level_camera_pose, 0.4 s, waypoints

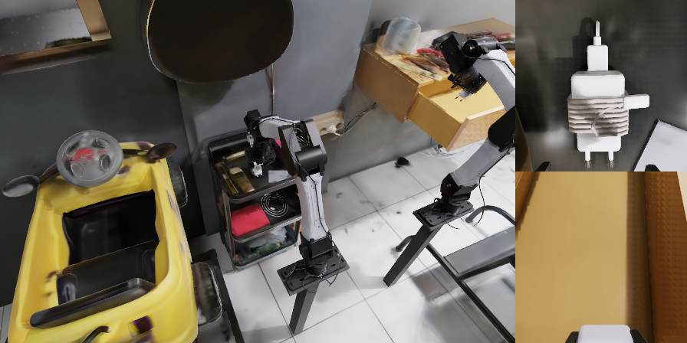R 742 570 928, 70 61 37, 48 -1 -88, 31. L 3 847 821, -8 97 22, 95 0 32, 53. Camera 912, 0 73 68, 100 0 0
R686642482570561537548499412031 L501712455492597522595500532053

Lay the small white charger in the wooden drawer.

R695663485556578528545499411000 L501717455493597522595500532054
